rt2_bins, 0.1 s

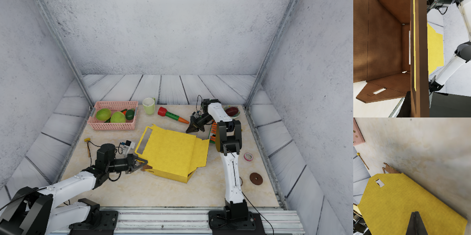R 450 -125 79, -15 70 -69, -14 -71 -69, 0. L 218 90 139, 28 -90 -33, -11 -37 92, 2. Camera -145 -56 875, 66 0 -75, 0 -100 1

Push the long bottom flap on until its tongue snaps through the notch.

0 125 136 121 121 132 127 255 128 128 128 128 128 128 255
